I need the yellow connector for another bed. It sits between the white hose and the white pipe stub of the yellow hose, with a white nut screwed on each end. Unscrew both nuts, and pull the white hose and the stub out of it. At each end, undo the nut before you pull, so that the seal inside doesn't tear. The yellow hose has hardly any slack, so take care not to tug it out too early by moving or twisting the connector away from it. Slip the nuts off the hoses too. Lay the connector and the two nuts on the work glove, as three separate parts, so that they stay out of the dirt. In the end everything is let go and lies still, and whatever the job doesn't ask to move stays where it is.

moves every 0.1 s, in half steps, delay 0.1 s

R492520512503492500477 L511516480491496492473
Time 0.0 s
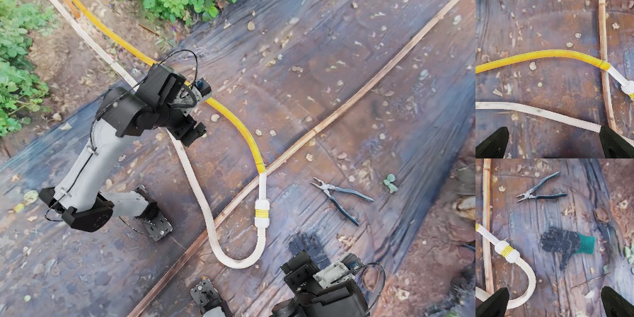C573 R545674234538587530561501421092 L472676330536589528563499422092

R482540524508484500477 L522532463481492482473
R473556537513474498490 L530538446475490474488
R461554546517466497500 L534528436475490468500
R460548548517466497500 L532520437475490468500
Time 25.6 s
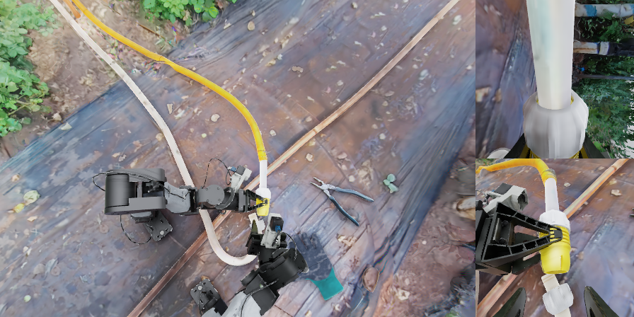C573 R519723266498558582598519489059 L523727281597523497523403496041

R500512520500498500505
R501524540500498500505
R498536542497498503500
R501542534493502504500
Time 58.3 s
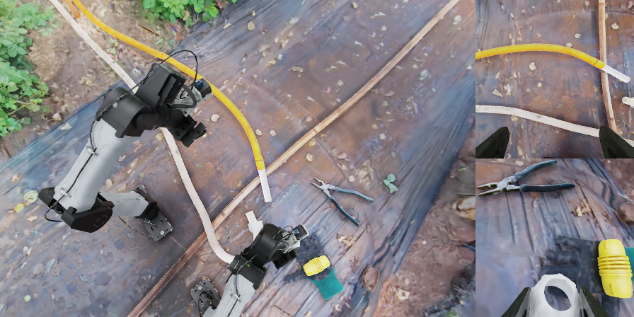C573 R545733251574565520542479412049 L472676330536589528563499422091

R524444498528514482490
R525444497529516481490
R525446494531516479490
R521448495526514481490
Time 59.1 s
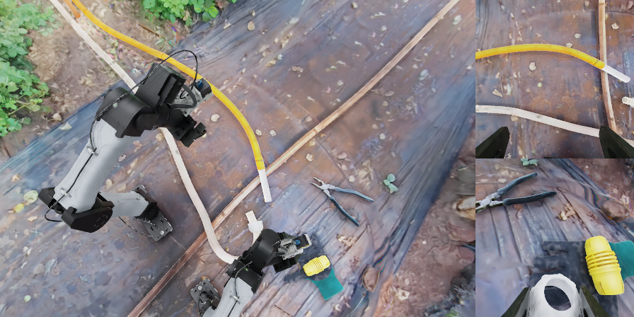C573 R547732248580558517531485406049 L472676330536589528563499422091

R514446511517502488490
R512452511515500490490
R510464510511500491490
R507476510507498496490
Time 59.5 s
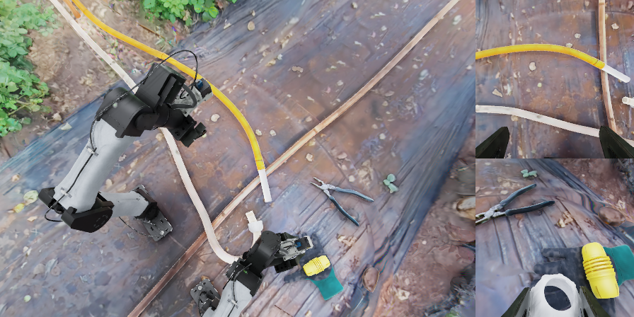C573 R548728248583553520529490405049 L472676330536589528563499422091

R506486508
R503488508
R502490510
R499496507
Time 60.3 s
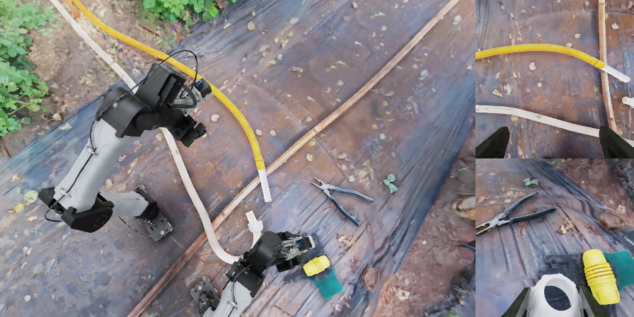C573 R549726249583552521529492405049 L472676330536589528563499422091

R503502494503504497490
R507502490508510494490
R510504484510514493490
R508516472508518494490
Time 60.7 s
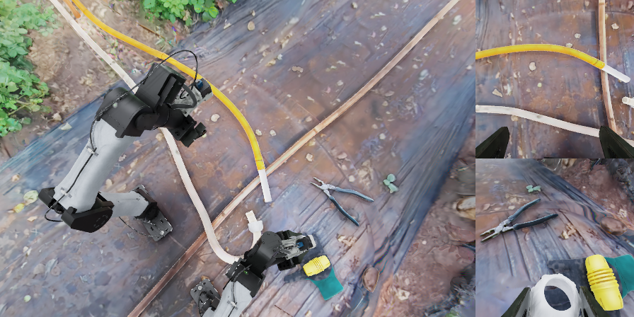C573 R550723251585548523529495404049 L472676330536589528563499422091

R505528466506520497490
R499538466499516501490
R496540469494512506490
R494536472494510506490
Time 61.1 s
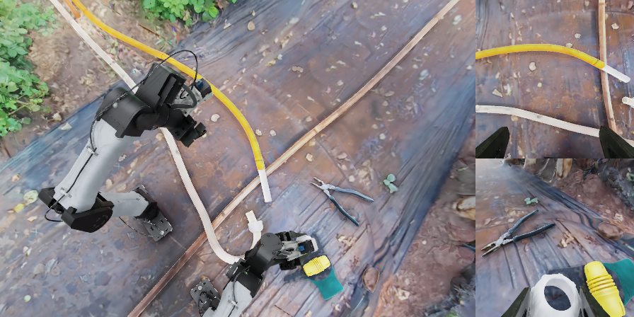C573 R552721250588543522524500403049 L472676330536589528563499422091

R494534475494510506490
R494534475493508504490
R492534476493508504490
R494530480493506504490
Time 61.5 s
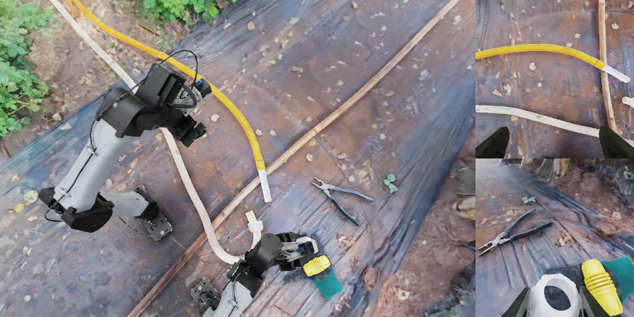C573 R552724248588544519522499403049 L472676330536589528563499422091

R497516489
R500506494
R500504497
hold
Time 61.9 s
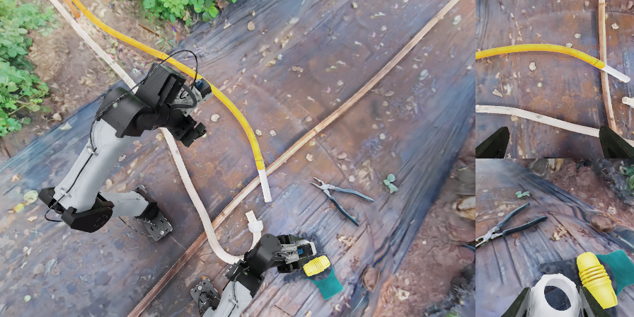C573 R551725247588545517520498402049 L472676330536589528563499422091

hold
hold
hold
R518518504
R531532508
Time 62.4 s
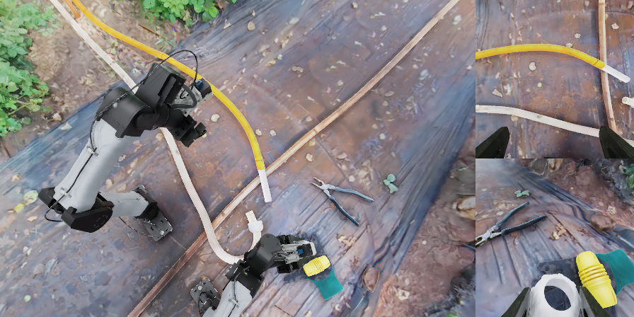C573 R553725247588544517519499402049 L472676330536589528563499422091

R531542508
R519544509496492504490
R510536512497492503490
R504536510496490504490
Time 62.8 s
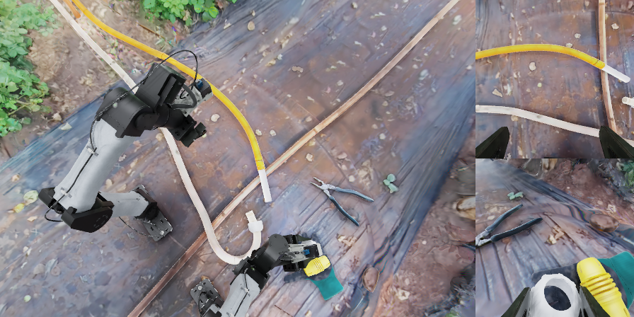C573 R558731247589543514516500401049 L472676330536589528563499422091

R502530510496492504490
R502524510496492502490
R500520511496492502490
R499522510494492503490
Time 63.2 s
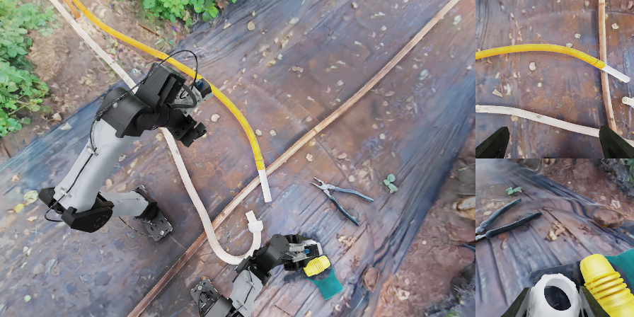C573 R559736247589544515517499401049 L472676330536589528563499422091

R497522509497492503490
R497518509497492503490
R496514507497492503490
R497506509499492501490
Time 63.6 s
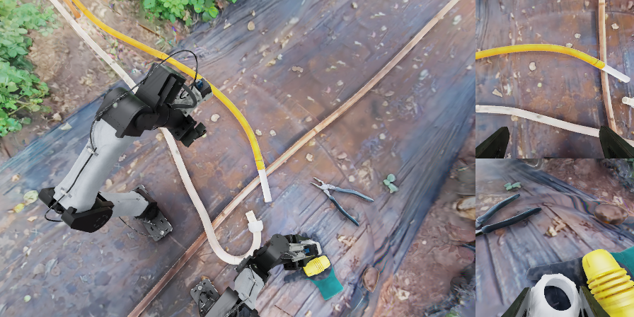C573 R559739247588545515517499401049 L472676330536589528563499422091

R497504509497492500490
R497504509496492502490
R497504509496492502514
R497502509499494501509
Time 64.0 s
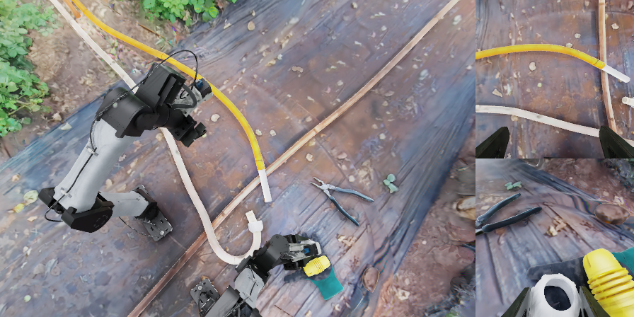C573 R558739247588545516518499402051 L472676330536589528563499422091

R499502507499496501505
hold
hold
hold
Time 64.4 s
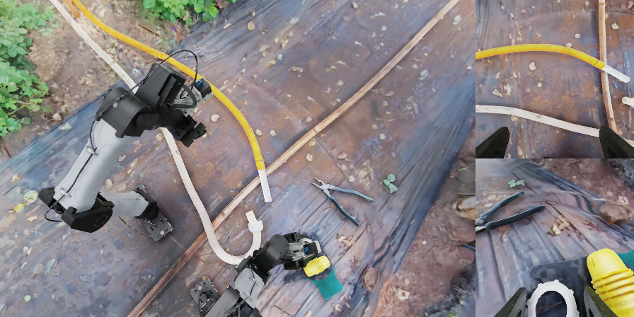C573 R558739248588545517520498402057 L472676330536589528563499422091

hold
hold
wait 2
R501496501
R501496501
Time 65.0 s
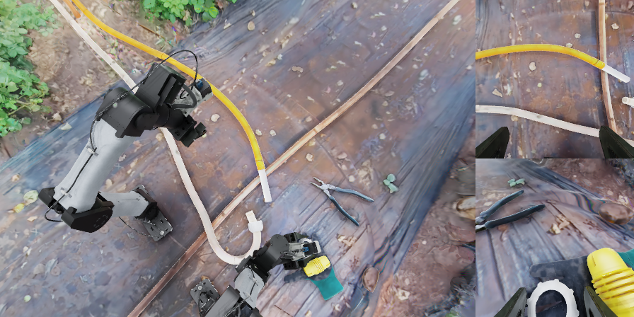C573 R558739248587546517520498402057 L472676330536589528563499422091

R503496503
R503496503
R503496503
R503496503
R503496503
R503496503
R503496500
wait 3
R500490500
R500484500
R501466501
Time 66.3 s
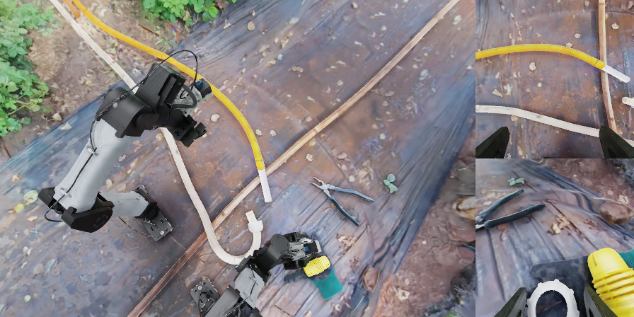C573 R558740248587547516520497402057 L472676330536589528563499422091

R503446503
R499418507506500494500
R492402509506498494500
R486412512497488500500
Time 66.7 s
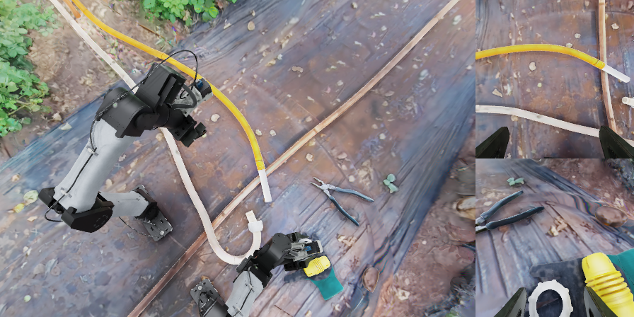C573 R557732247586549515521495402057 L472676330536589528563499422091

R482430516490478504500
R475454520482468510500
R471466525478462512500
R468470528476458513500
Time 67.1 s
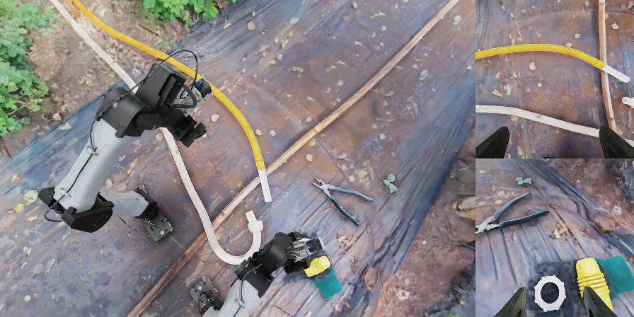C573 R554725247581556518529488405057 L472676330536589528563499422091

R465472531476456513500
R463476531476456513500
R461480532479456513500
R460482531478456515500
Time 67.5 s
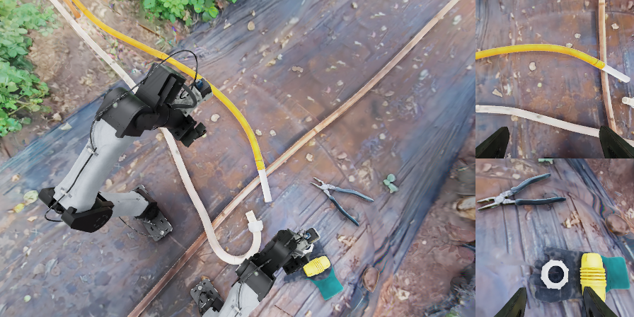C573 R549723249570568523548479415057 L472676330536589528563499422091

R460486531478456515500
R458486532478454515500
R458492532476454516500
R458502529475454518512
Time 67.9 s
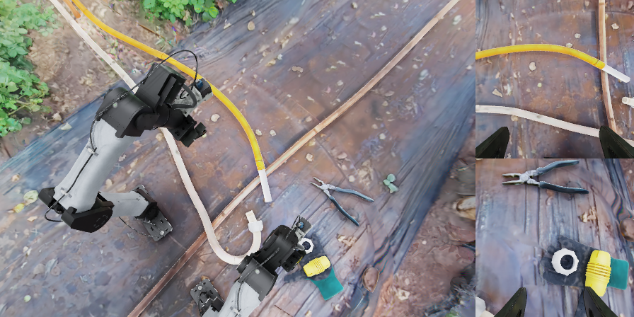C573 R542721252556579525568473432057 L472676330536589528563499422091

R457504528475456518512
R455506527475456518507
R457506528475456518500
R460508525475456518500
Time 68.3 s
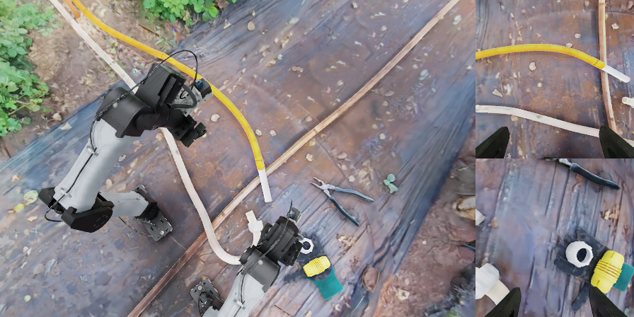C573 R535722254542588521583472452069 L472676330536589528563499422091

R458508524475456518500
R459512522475456518500
R458512524476456519500
R459516522475456520500
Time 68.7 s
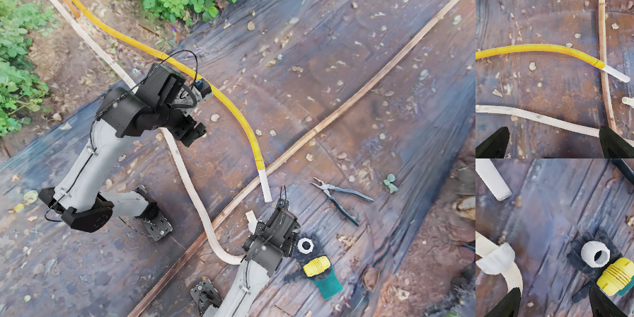C573 R530724256529595513593475474069 L472676330536589528563499422091

R458518521475458520500
R459520519475458520500
R459520517474458522500
R462520516475460520500
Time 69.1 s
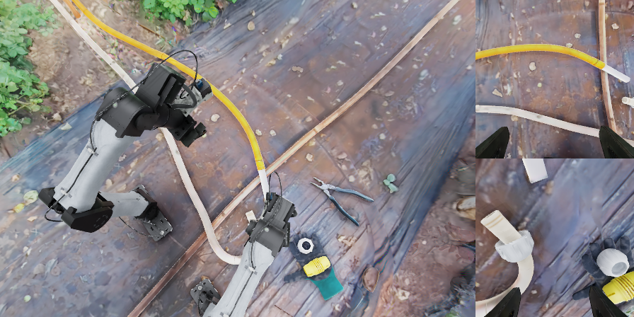C573 R525727258518598503598482493069 L472676330536589528563499422091

R468518516481464517500
R471516513485468516500
R479510508490478513500
R479508508492480512500
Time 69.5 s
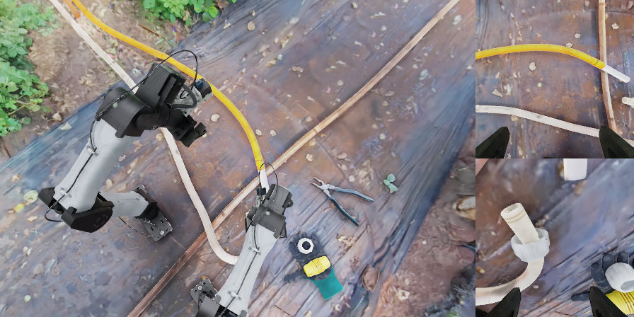C573 R521730260510599494599491511069 L472676330536589528563499422091

R478508506489480512500
R475512509488478513500
R473514508488478513500
R478512506490482513500
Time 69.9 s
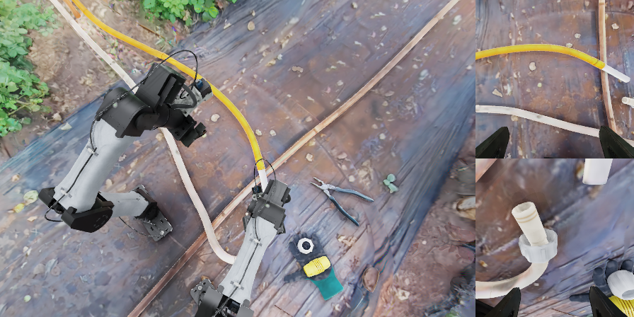C573 R520731261507599488598496520069 L472676330536589528563499422091

R483506503495488509500
R486504503499492507500
R487502502499494507500
R487502502499494507500
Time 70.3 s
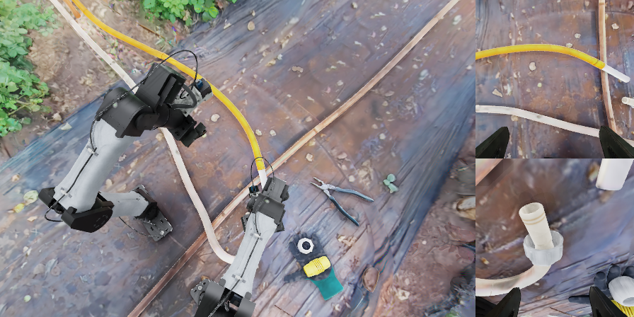C573 R519732261505599486597498523069 L472676330536589528563499422091

R487502502499496507500
R490502502
R493502502
R496502502
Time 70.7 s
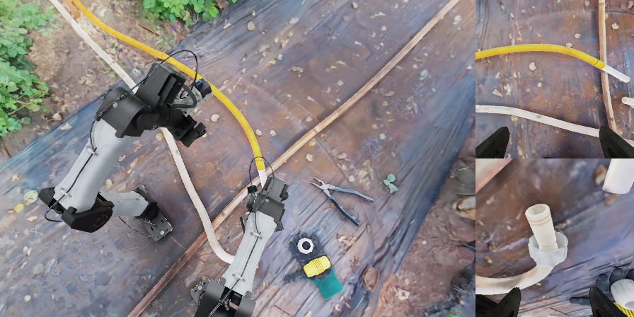C573 R518732261503599486597501525069 L472676330536589528563499422091

R497500500
hold
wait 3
R499526499489488495500
R496554496477478489500
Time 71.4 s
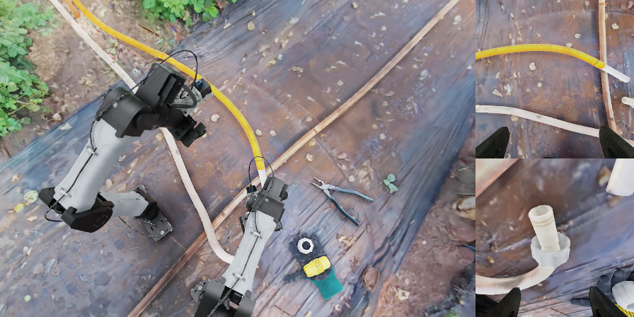C573 R517732262502599485597502526069 L472676330536589528563499422091

R497572494474476489500
R501576487477480489500
R504562479484488490500
R504550476488494492500
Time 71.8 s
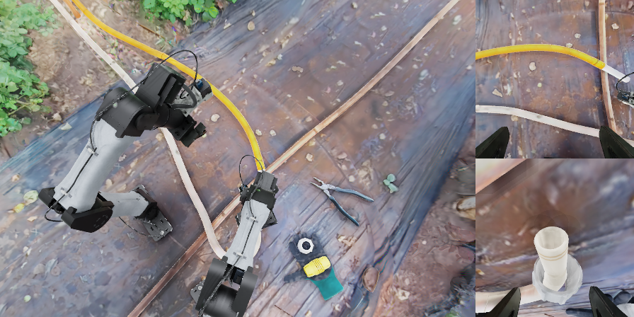C573 R515743263507597476593502536069 L472676330536589528563499422091

R502532477491496495500
R502524477493498496500
R502518477493498496492
R502514480493498496492
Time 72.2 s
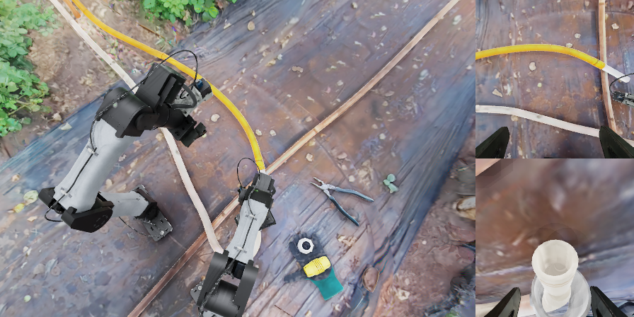C573 R515746262508597476593502537066 L472676330536589528563499422091

R504512482493498496500
R504512482494498494500
R504512482494498494500
R502510486
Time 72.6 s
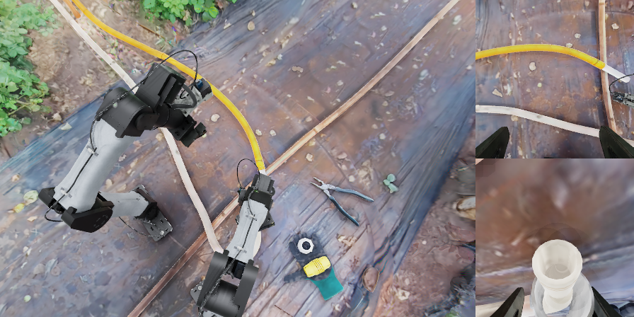C573 R515747261509596474593502538062 L472676330536589528563499422091

R503504491
R503502497
hold
hold
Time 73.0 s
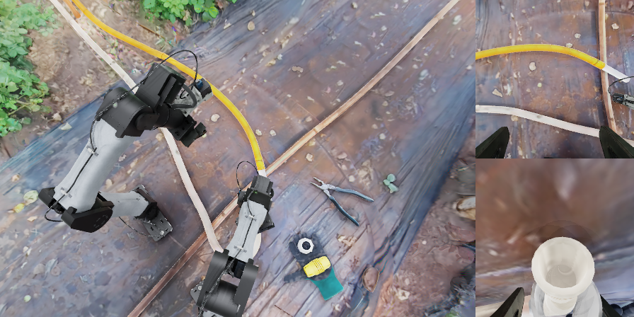C573 R515747260510596473592501538062 L472676330536589528563499422091

hold
R500498503501502501472
R502496504501502501472
R499496504500502503486
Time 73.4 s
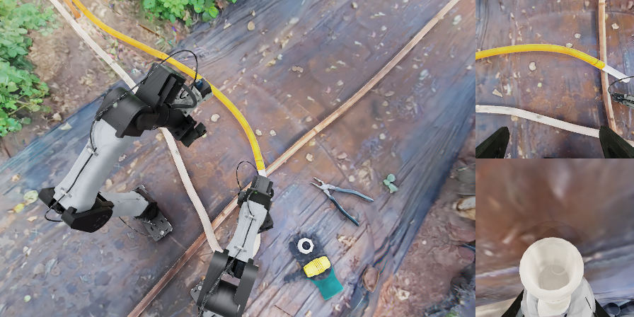C573 R516747260512596473592500538048 L472676330536589528563499422091

R499498504500502503486
R495494517503502503486
R489490529
R481488551
R473488574
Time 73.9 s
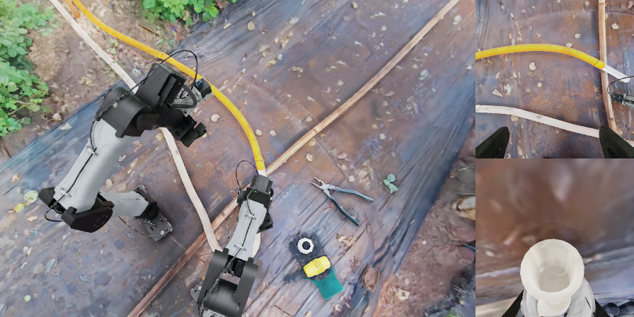C573 R515747261512595471592501540048 L472676330536589528563499422091

R467486590506504503490
R463486594506508503490
R471488574507510504490
R472478570507510504490
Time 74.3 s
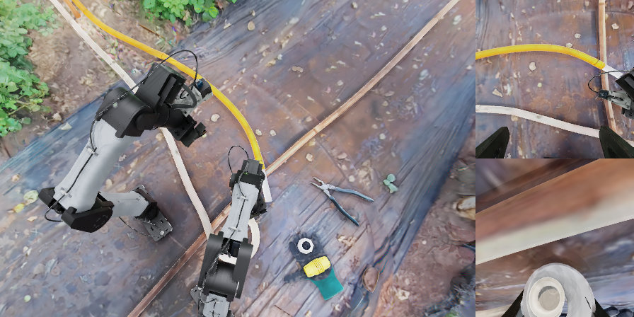C573 R510747274513595472591500542048 L472676330536589528563499422091

R472464570504510504490
R476466566507510501490
R477442556514514500490
R480416550518518501490
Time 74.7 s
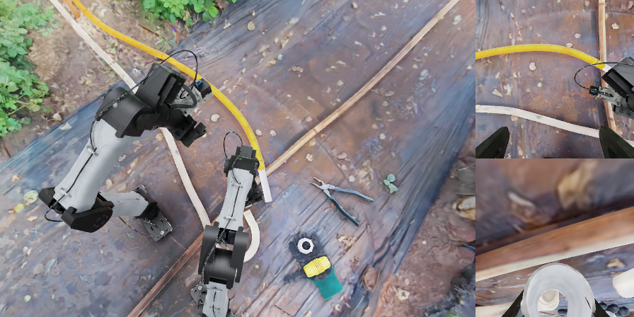C573 R508742281513595471591500541048 L472676330536589528563499422091

R494402533530524498490
R513406512541532495490
R533424479545536493490
R547440454546538492490
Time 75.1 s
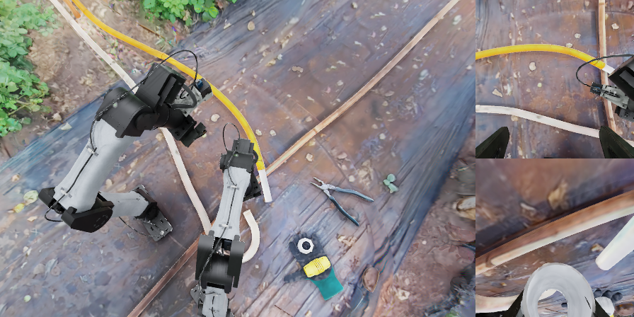C573 R508730284515598484594491532048 L472676330536589528563499422091

R540462455531530496490
R537476450527528498490
R541486448532528495490
R531484455527524498490
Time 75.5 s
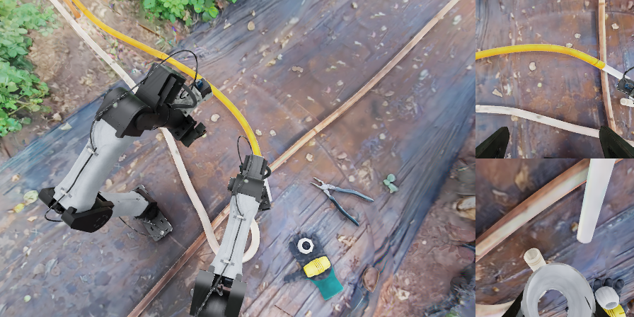C573 R515729276518598498597483517048 L472676330536589528563499422091

R537476452531526496490
R543480452535528495490
R531484455527524498490
R534480455530524498490
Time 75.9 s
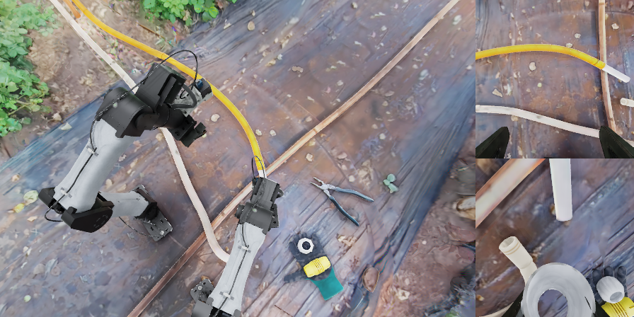C573 R523728267523597509597477502048 L472676330536589528563499422091

R539484454535524495490
R529486458528520499490
R531484455530520498490
R539486457535520495490
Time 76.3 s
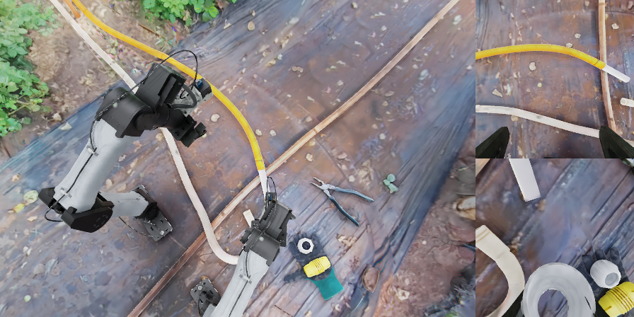C573 R529727260528594520596474487048 L472676330536589528563499422091

R529488461527516498490
R530484460530516498490
R537486458535516495490
R527488463528514497490
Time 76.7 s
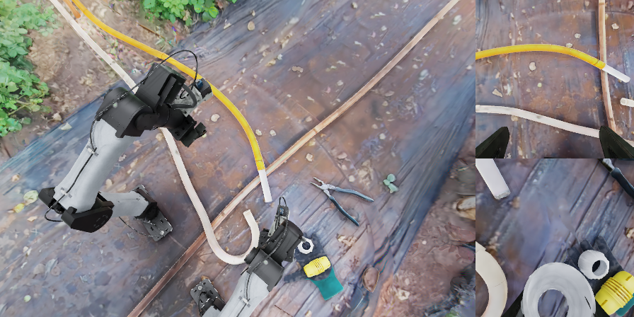C573 R537728251536589529592473470048 L472676330536589528563499422091

R527486463531512496490
R536486460537514493490
R527488465530512495490
R526486467531510496490
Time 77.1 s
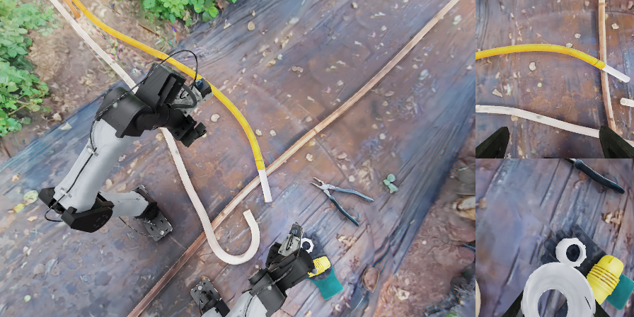C573 R543728242544583536586474456048 L472676330536589528563499422091

R536486462537512493490
R526486470530510495490
R519486474530508495490
R523484475532508492490
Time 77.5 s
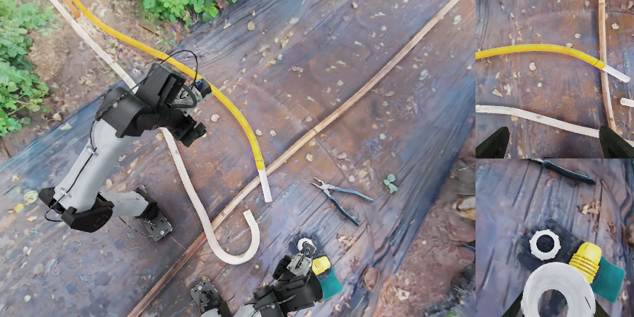C573 R549728236550576542581478445048 L472676330536589528563499422091

R529484470532510492490
R512486487525502497490
R508484494523500497490
R510486493521502498490
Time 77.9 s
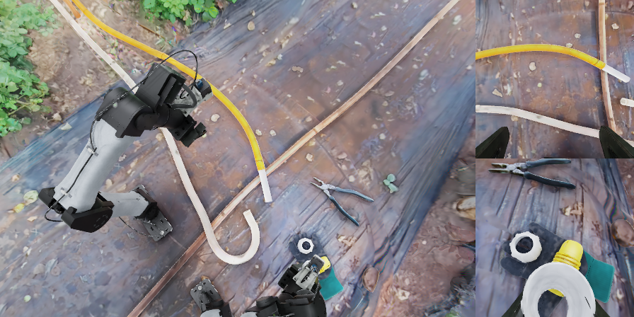C573 R553727231556569546575481437048 L472676330536589528563499422091

R512488490520504497490
R511490491518502498490
R507492493517502500490
R507492493517502500490
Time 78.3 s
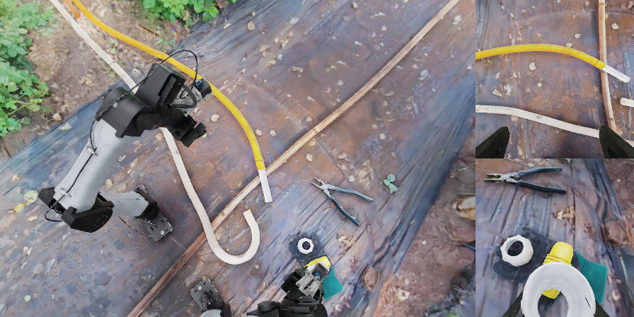C573 R556727228559565548573483433048 L472676330536589528563499422091

R508492494517502500490
R508492494516502501490
R504492498516502501490
R501492501513500501490
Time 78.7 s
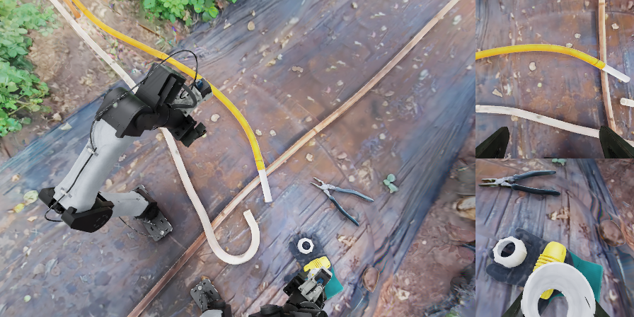C573 R558727226561562549571484431048 L472676330536589528563499422091

R499492504511500503490
R499492504510500501490
R499490504510500501490
R499492504510500501490
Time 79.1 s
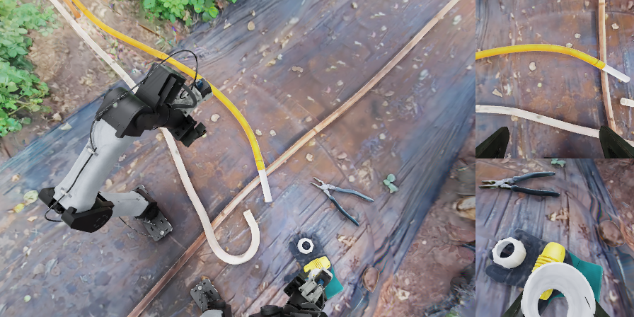C573 R558727226561562550571486431048 L472676330536589528563499422091

R499492504507500501490
R500492503
R500494500
R501494499
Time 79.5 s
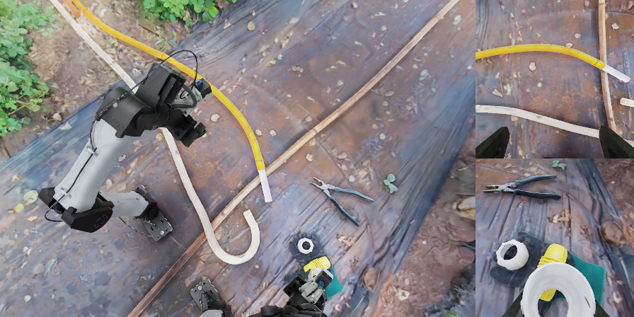C573 R558726226560561552571488431048 L472676330536589528563499422091

R501496499
R500496500
hold
R501496499
hold
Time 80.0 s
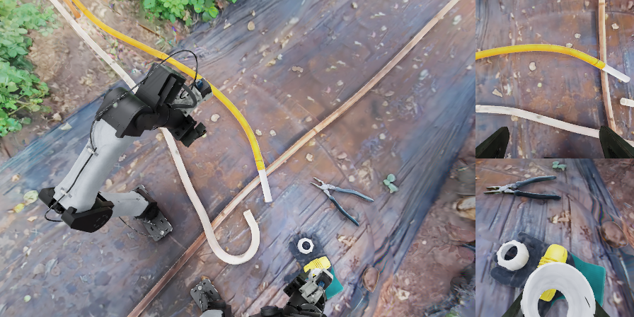C573 R558726226560560552571488431048 L472676330536589528563499422091

R516498480510508496490
R530498465517514494490
R532504461523516497490
R511520480519508507490
